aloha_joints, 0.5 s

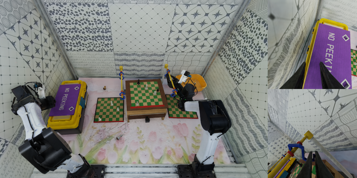R joints 5 115 59 68 -24 49, 538 -191 244, 86 48 18, 46 -56 -69, 6. L joints 42 86 78 -45 19 18, 327 533 227, 63 12 -77, 28 -96 8, 35. Camera -99 49 879, 63 -1 -78, 0 -100 1
[0.735, 1.510, 1.359, -0.790, 0.333, 0.321, 0.42, 0.081, 2.007, 1.038, 1.194, -0.420, 0.855, 0.07]

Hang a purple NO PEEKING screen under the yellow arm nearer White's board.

[0.737, 1.497, 1.253, -0.694, 0.329, 0.320, 0.42, 0.056, 1.959, 0.956, 1.248, -0.449, 0.862, 0.20]
